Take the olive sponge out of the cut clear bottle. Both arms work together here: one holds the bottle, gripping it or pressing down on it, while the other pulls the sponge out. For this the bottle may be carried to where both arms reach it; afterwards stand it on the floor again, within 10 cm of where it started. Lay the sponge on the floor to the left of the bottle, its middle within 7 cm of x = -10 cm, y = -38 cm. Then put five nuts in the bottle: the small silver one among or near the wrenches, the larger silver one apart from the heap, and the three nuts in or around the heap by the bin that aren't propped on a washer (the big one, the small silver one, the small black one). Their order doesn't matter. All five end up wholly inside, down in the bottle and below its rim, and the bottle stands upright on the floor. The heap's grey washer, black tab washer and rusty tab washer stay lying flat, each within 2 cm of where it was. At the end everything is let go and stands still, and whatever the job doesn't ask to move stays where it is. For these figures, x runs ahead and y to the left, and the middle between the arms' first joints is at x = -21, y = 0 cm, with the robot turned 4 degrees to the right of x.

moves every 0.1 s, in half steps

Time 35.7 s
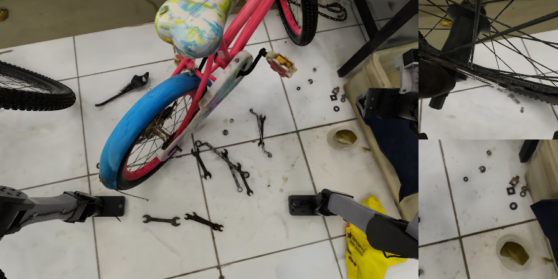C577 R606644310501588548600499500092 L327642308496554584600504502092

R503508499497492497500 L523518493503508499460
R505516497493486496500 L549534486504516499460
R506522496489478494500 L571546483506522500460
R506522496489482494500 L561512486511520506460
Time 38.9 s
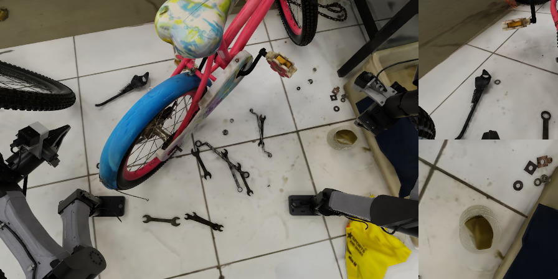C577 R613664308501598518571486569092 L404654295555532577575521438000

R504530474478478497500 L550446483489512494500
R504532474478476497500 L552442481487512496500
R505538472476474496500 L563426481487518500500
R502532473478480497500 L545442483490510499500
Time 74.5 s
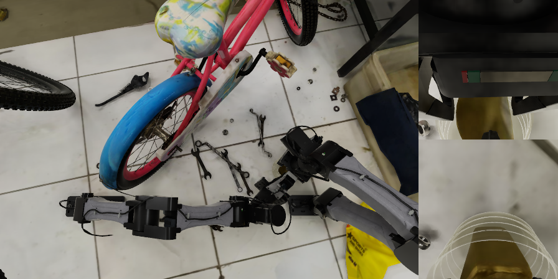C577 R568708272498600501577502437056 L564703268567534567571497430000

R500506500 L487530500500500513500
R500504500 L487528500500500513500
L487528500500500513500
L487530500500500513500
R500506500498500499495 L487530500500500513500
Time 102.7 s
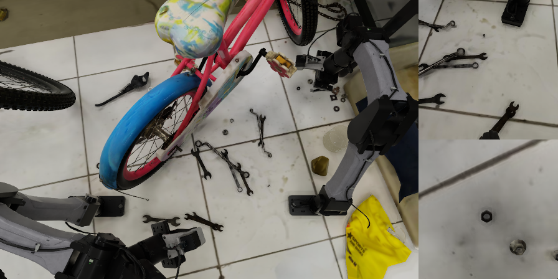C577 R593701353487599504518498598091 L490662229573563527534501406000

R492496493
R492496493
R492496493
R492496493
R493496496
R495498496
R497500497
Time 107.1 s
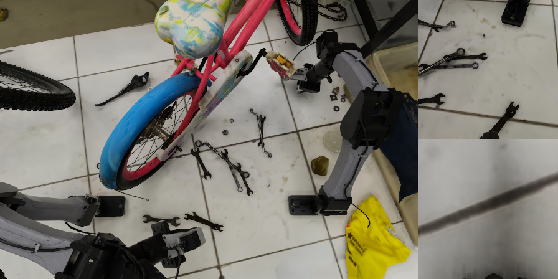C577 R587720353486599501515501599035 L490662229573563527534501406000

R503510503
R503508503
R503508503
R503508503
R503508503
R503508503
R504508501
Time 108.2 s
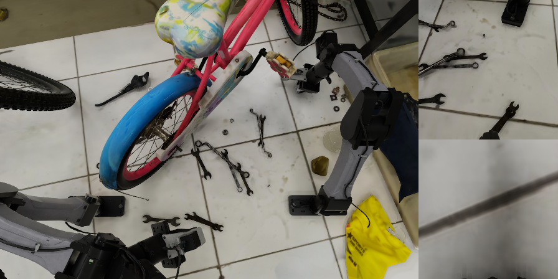C577 R587720353486599502517501599035 L490662229573563527534501406000

R502504501501500498464
R502504501501500498464
R503504499501500498486
R503504499501500498488
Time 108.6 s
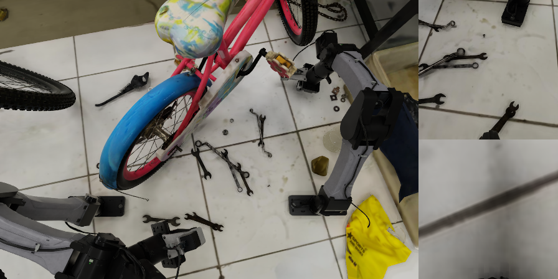C577 R587721353486599502517500599012 L490662229573563527534501406000

R503504499500500500488
R503504499500500500488
R503504499
R503504499
R503504499
R503504499
R503504499
R503504499
R503504499
R501504498
R508460496
R514416496
R526382479499506497490
R537354464499510496490
R548372436500518494490
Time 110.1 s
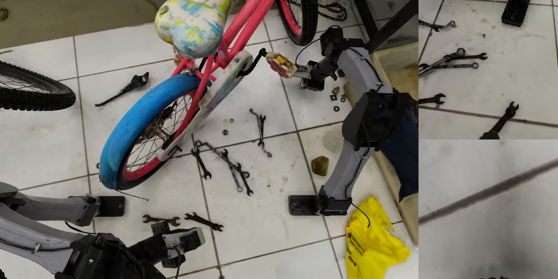C577 R589712351486599500518502598012 L490662229573563527534501406000

R556390419501526492490
R557418409499530489490
R556442405497530489490
R557456411497532489490
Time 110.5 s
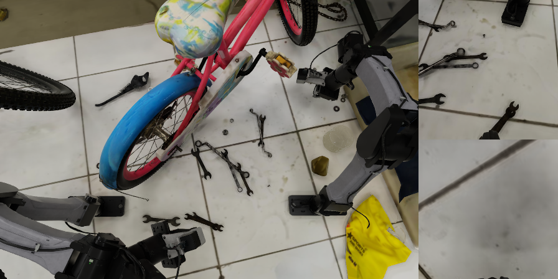C577 R596704337488599498531505595012 L490662229573563527534501406000

R557456418502532488490
R557452428507532485490
R558450433509532484490
R558452433509532484490
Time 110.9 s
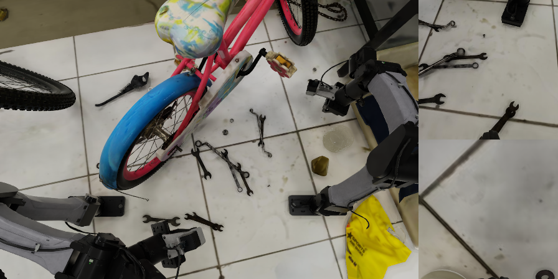C577 R603702323491600496545507589012 L490662229573563527534501406000

R560456431507532485490
R559458429507532485490
R559460429507530485490
R555476428505530485490
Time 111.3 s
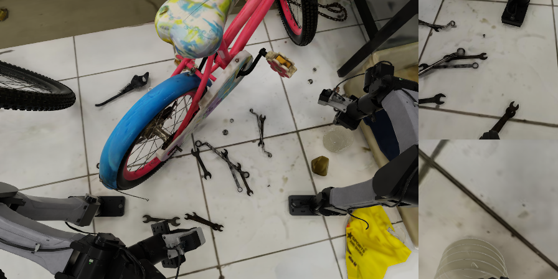C577 R611700311494600497559506581012 L490662229573563527534501406000

R555492430505528485490
R548502436505526485490
R537514464507518485490
R527516490509510486490
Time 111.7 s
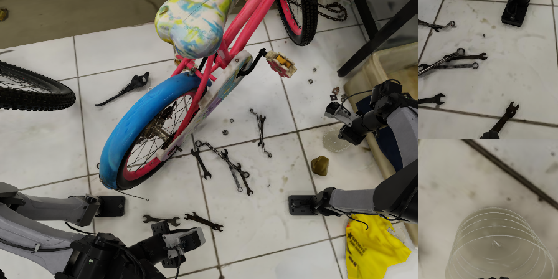C577 R615705300496600495568507573012 L490662229573563527534501406000

R521516507511504487490
R520514509510504489490
R520504511509504490490
R518502508508504490490
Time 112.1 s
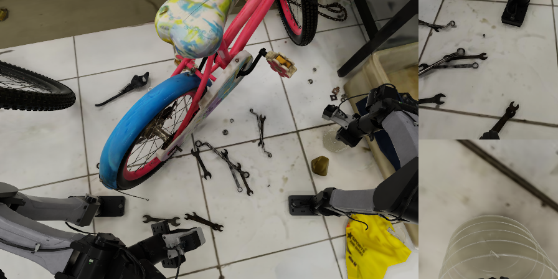C577 R616709300497600497568504573012 L490662229573563527534501406000

R518502508505504491490
R516506503503504490490
R516508503502502492490
R516510501502502492490
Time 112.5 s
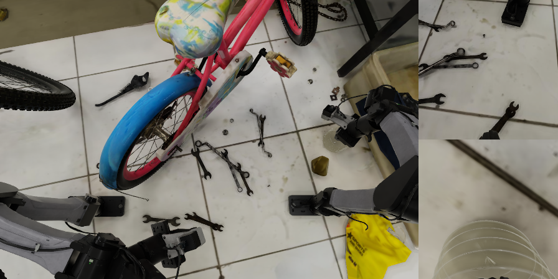C577 R616711301498600498568503573012 L490662229573563527534501406000

R516510501502502492490
R516504503502502492490
R516498503502502492490
R516492503502502492490
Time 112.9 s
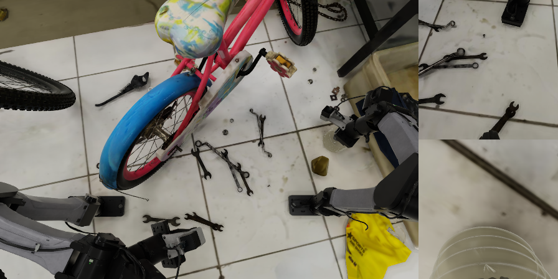C577 R616713301498600499568502573012 L490662229573563527534501406000

R515492501502502492490
R515492499500502494490
R515492499500502494490
R515490499500502494490
R515490499500502494490
R515490499500502494490
R515490499500502494490
R515490499500502494490
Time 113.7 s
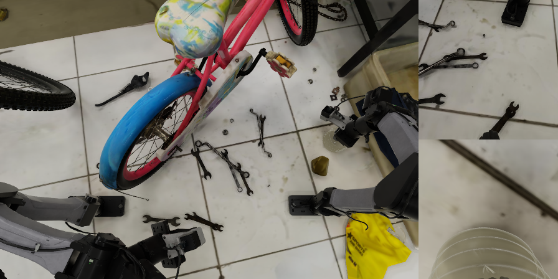C577 R616713301498600499568502573012 L490662229573563527534501406000

R515490501500502494490
R513490500502502494490
R508490501
R506490502
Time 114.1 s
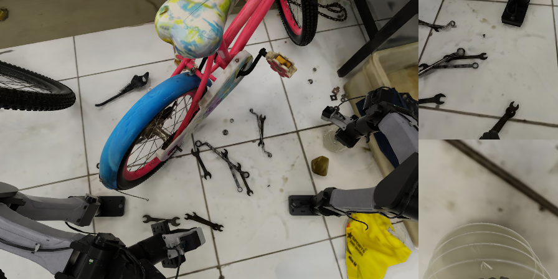C577 R617713301499600498569502572012 L490662229573563527534501406000

R506490502
R506490502
R506490502
R506490502
R506490502
R505490504
R503490503
R503490503
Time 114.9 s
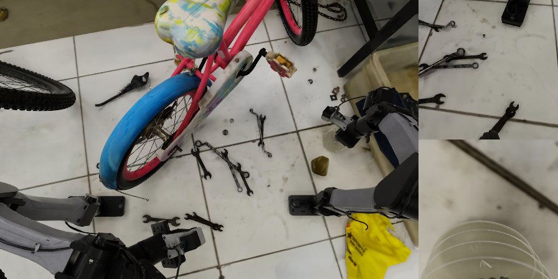C577 R618713301500600498569501572012 L490662229573563527534501406000

R503490503
R501490503
R501490504503500499514
R501490504503500499508
R501490504503500499506
R501490504
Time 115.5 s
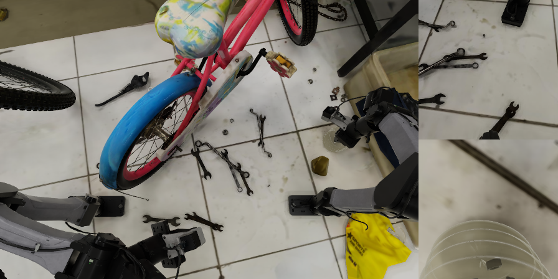C577 R618713301500600498569501572020 L490662229573563527534501406000

R501490504
R501490504
R501490504
R499446508
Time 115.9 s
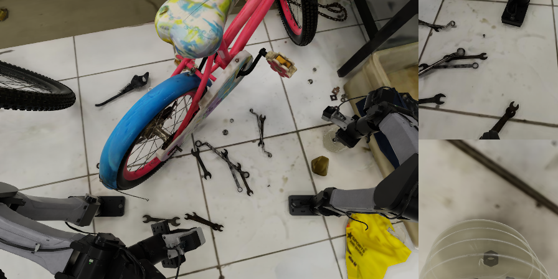C577 R618712301500600499569501572020 L490662229573563527534501406000

R498402512
R494406538502508501500
R486438550499514504500
R474480555493518508500
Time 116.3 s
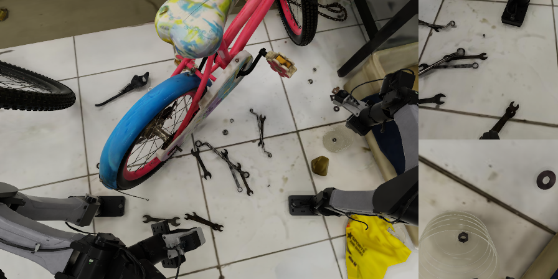C577 R619696311504600508572492569020 L490662229573563527534501406000

R470512560488520511500
R473524569490522511500
R474524578494522511500
R479522556494518511500
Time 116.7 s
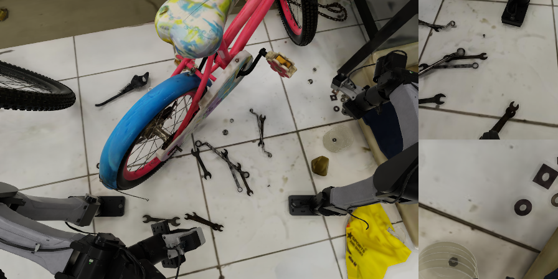C577 R617696321503600506577494564020 L490662229573563527534501406000

R477522558496518511500
R473522563496518511500
R471524581496520511500
R473526563496516511500
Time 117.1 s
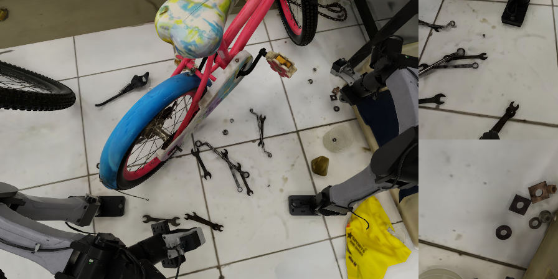C577 R616695334502600509583493556020 L490662229573563527534501406000

R472530560496516513500
R473530563494518513500
R471530581496518511500
R472532560496514511500
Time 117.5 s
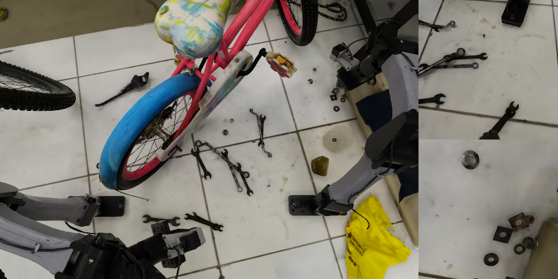C577 R614695347501599512587493549020 L490662229573563527534501406000

R469536555494516513500
R472534560494518513500
R473534577496518511500
R472540558494514513500
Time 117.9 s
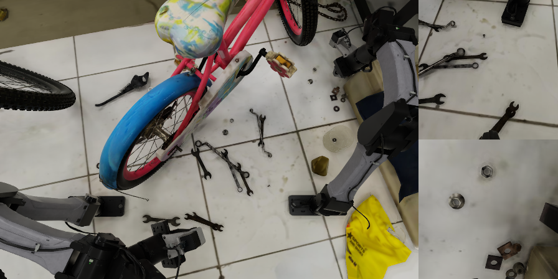C577 R613695358500599516591493542020 L490662229573563527534501406000

R472542541490512511500
R474540534488512511500
R476538536491510510500
R474542527491508510500
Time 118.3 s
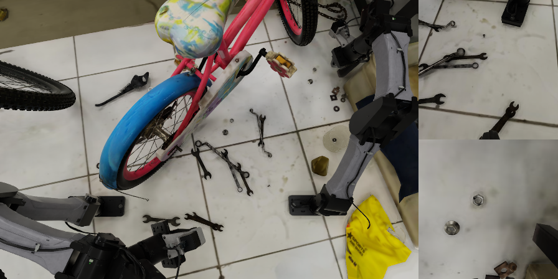C577 R612695366500598517593494536020 L490662229573563527534501406000

R475546517488506511500
R477546513488506511500
R479546514489504509500
R478546510489504509500
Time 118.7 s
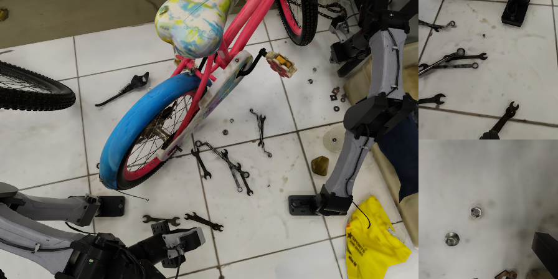C577 R611695370500598518594495533020 L490662229573563527534501406000

R478546510489502509500
R477546511489502509500
R479548506489502509500
R478552495485500508500
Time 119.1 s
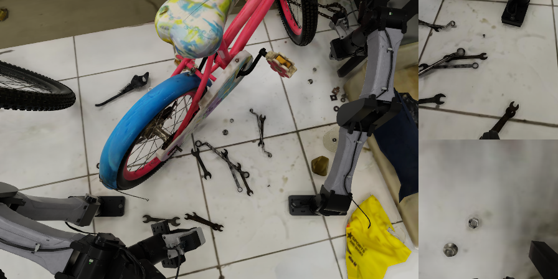C577 R611694373500598520595494531020 L490662229573563527534501406000

R478552489482500509500
R481548494487498508500
R481546500489498507500
R482546503489498507500
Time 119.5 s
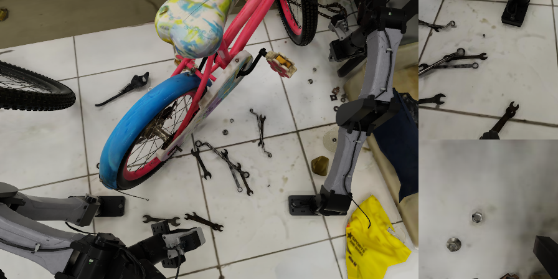C577 R611695371499598517595495531020 L490662229573563527534501406000

R482548503489498507500
R482548503489498507500
R482548503489498507500
R485542501491498508500
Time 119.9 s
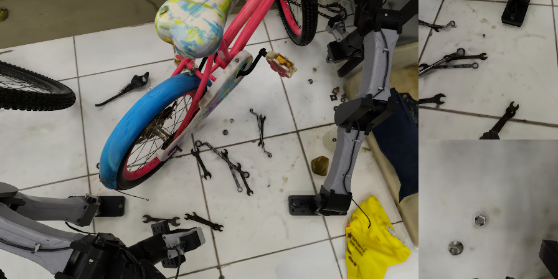C577 R609698371498599515595498531020 L490662229573563527534501406000

R491526501494500504500
R495510503
R497506503
R495506503
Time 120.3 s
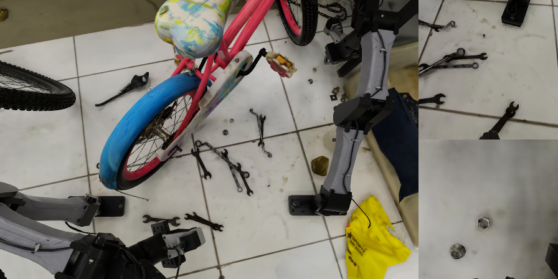C577 R609700371497599514595499531020 L490662229573563527534501406000

R495506503
R497506503
R497506503
R497506503
R497506503
R497506503
R497504503
R497504501
R497504501
R499504502
R499504502
R499504502
R496528507497502501515
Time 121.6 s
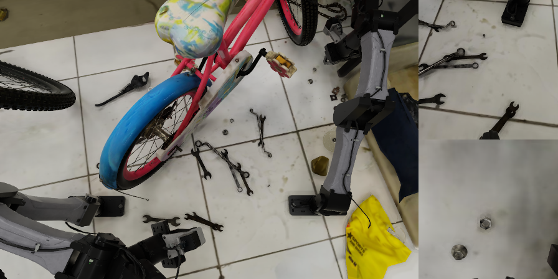C577 R608700371496599513595499531023 L490662229573563527534501406000

R495530503506502502515
R493546502510504503509
R491546503516504503500
R496502526535506501500
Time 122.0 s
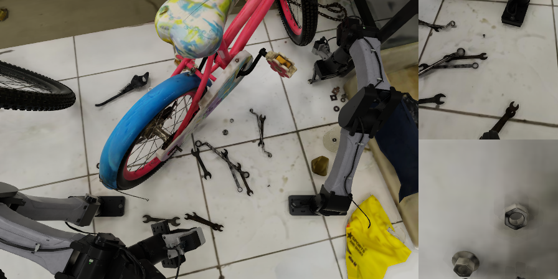C577 R606718362493600497595508529034 L490662229573563527534501406000

R503446575552504496500
R503444573546502496500
R502458551532502498500
R501474530521500499500
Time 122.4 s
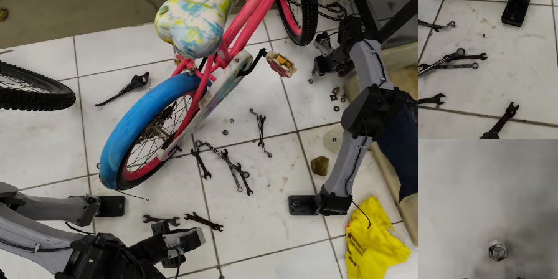C577 R606717369494599512596502528034 L490662229573563527534501406000

R501478521517500499500
R501476521515500499500
R501474521515500499500
R500478519513500498500
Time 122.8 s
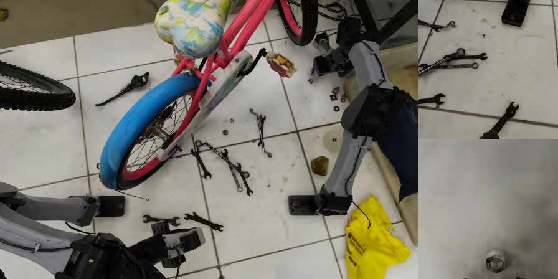C577 R606719370494599515596502528034 L490662229573563527534501406000

R499484516511500497500
R500484513511500499500
R501484511509500499500
R501484509509500499500
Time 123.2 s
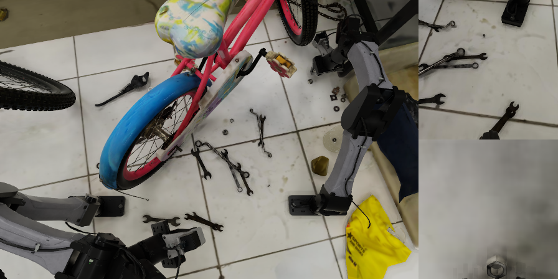C577 R606719371494599516596501529034 L490662229573563527534501406000

R501482509509500499500
R501482509509500499500
R502482507507500498500
R502480507507500498500
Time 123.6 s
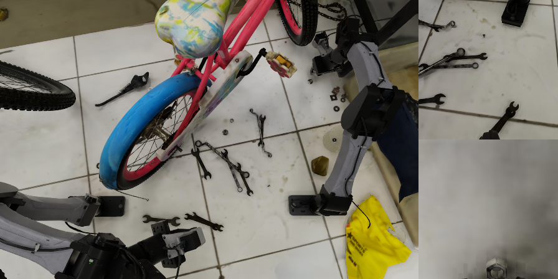C577 R606719371494599516596501529034 L490662229573563527534501406000

R502478507507500498500
R502478507507500498500
R502478507507500498500
R502478507507500498500
R502478507507500498500
R502478507507500498500
R502478507507500498500
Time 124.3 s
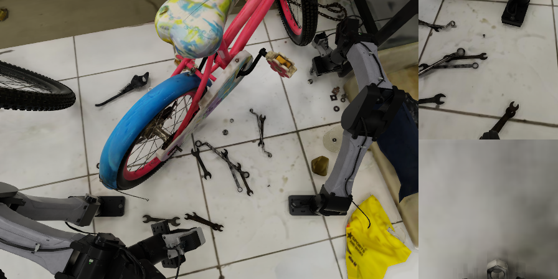C577 R606720371494598516596501529034 L490662229573563527534501406000

R504478508507500498500
R503478505
R503480505
R503482503
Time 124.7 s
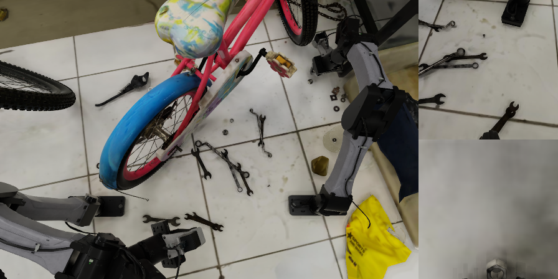C577 R606719372494598517596501529034 L490662229573563527534501406000

R503480505
R503482505
R503480505
R503480505
R503480505
R503480505
R503480505
R502488507
R502496507
R501500509
R502506507
R501508509
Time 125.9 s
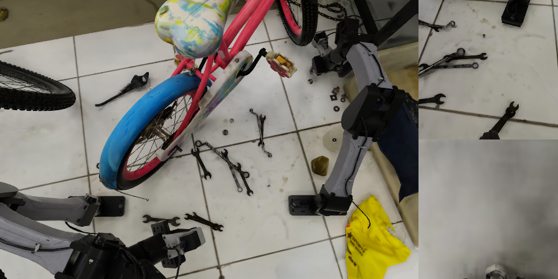C577 R606720373494598519596500529034 L490662229573563527534501406000

R502512507
R502516507
R501516504
R502516501
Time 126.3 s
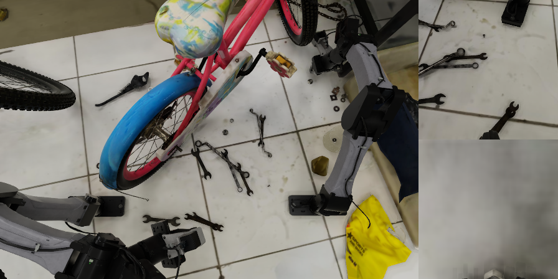C577 R606720374494598520596499529034 L490662229573563527534501406000

R503516499
R501516498
R501516496
R501516496
R501516498
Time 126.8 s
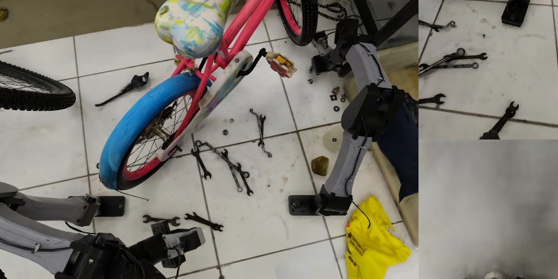C577 R606720374494598520596499529034 L490662229573563527534501406000

R503514499
R503512499
R503514499
R503514499
R503514499
R503512499
R503514499
R503514499
R503512499
R503512499
R503512499
R503512499
R503512499
R503512499
R503512499
R503512499
R503512499
R503512499
R503510499498502499465
R503510499498502499465
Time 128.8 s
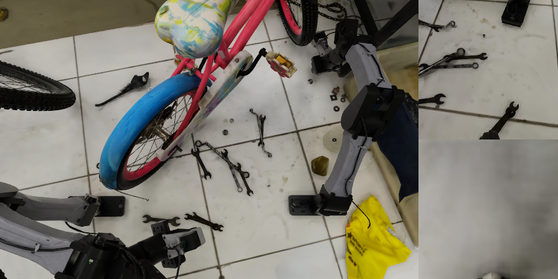C577 R606720374494598520596500529013 L490662229573563527534501406000

R503508499498502499486
R503508499498500499488
R503508499498500499488
R503508499498500499488
R502508501
R503508499
R503508499
R503508499
R503508499
R503508499
R502508501
R502508501
R503508499
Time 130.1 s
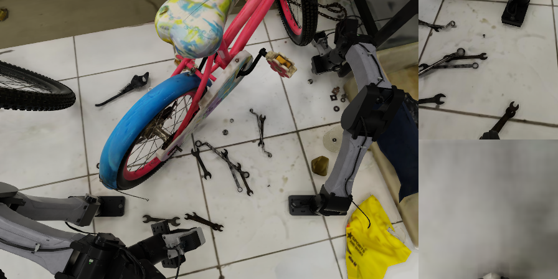C577 R606720374494598520596500528013 L490662229573563527534501406000

R501508498
R501508498
R504464489
R507420479
R511388455498498499490
R514360433499494497490
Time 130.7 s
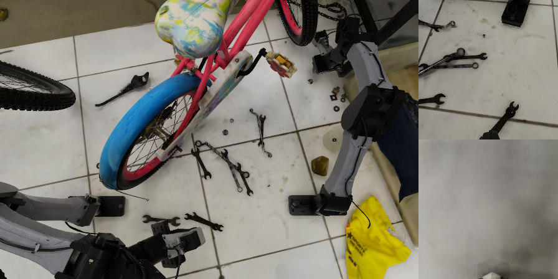C577 R605717372494598518596501528013 L490662229573563527534501406000

R511372440501494498490
R515392427499490496490
R520428414497488495490
R519456390491484495490
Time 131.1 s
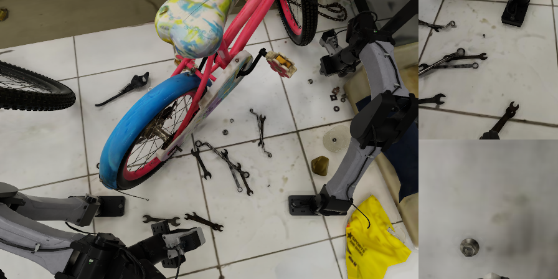C577 R606707361494599515595501531013 L490662229573563527534501406000

R517458421495486496490
R519448435502486494490
R519444430504484493490
R520448408502482494490
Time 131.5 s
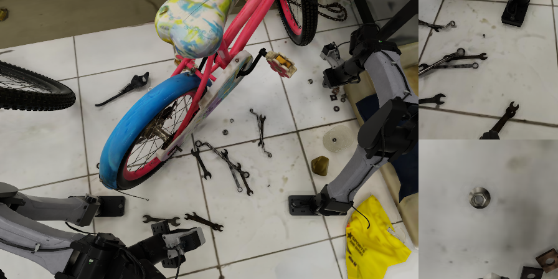C577 R608706349494599508594503535013 L490662229573563527534501406000

R519446437506484494490
R519448441506484494490
R518454432504482493490
R517460409500482494490
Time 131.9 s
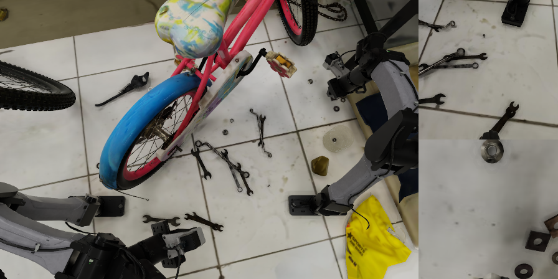C577 R610704338495600506591502541013 L490662229573563527534501406000

R516458432504486495490
R517456434504484493490
R516460425502482492490
R517466404498480493490
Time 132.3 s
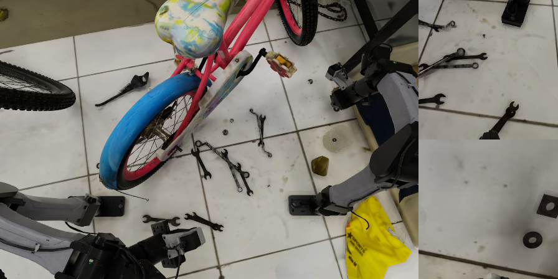C577 R612702328496600504589501545013 L490662229573563527534501406000

R515464427502484494490
R515462427502484494490
R515468416497482495490
R515472396494482494490
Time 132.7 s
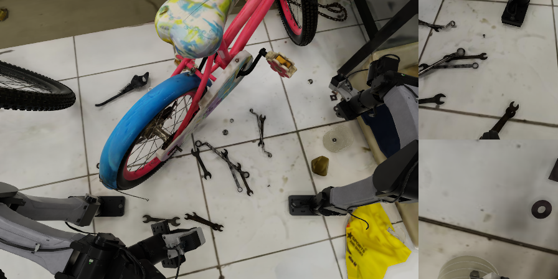C577 R614700318498600504587500550013 L490662229573563527534501406000

R510470419496484494490
R508486416495484496490
R506504411493482496490
R508516404490484497490
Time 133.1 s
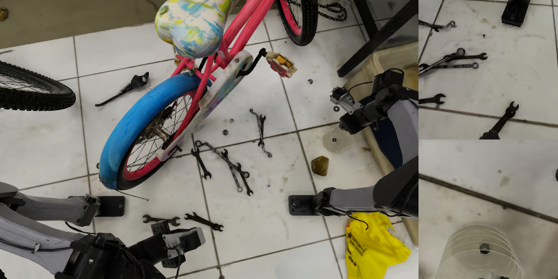C577 R616701306499600499584501554013 L490662229573563527534501406000

R508522437497486495490
R507522473504488495490
R506526489508490496490
R506522496508492496490
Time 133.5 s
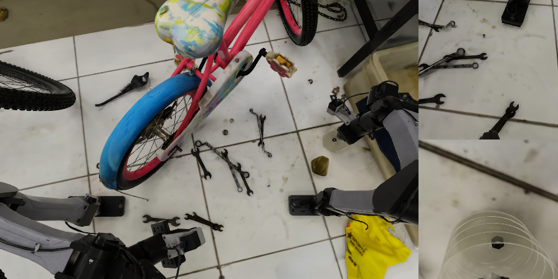C577 R616707301500600497582502557013 L490662229573563527534501406000

R506512496507494498490
R506510496505496497490
R504512493
R501516490
